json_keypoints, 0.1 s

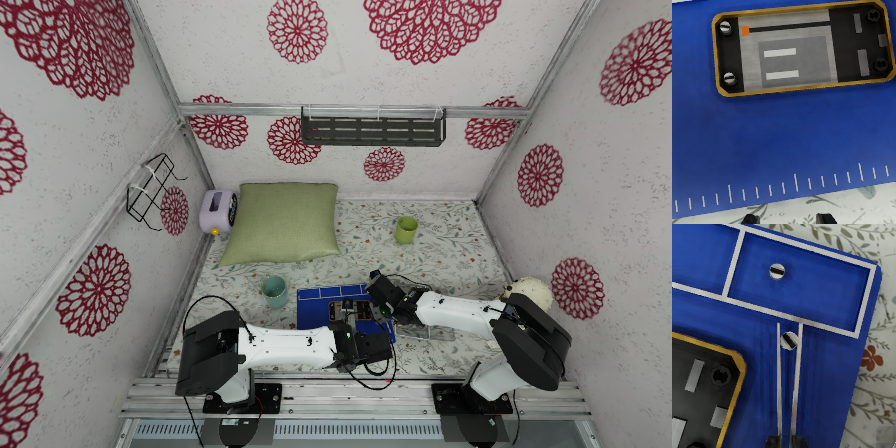R 248 -85 32, 44 11 -89, 35 -93 6, 6. L 134 33 78, 50 -4 -86, -6 -100 1, 28. Camera -132 71 868, 66 -1 -75, 0 -100 2
{"right": {"points": [194.4, -98.1, 139.0, 243.1, -72.9, 31.4, 252.3, -97.5, 33.1]}, "left": {"points": [73.3, 37.6, 181.2, 132.2, 8.8, 77.9, 135.3, 56.6, 77.5]}}

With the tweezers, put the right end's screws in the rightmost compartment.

{"right": {"points": [211.3, -97.0, 139.0, 268.1, -76.3, 34.7, 274.0, -98.7, 36.0]}, "left": {"points": [73.3, 37.6, 181.1, 132.2, 8.4, 77.8, 135.3, 56.8, 77.3]}}
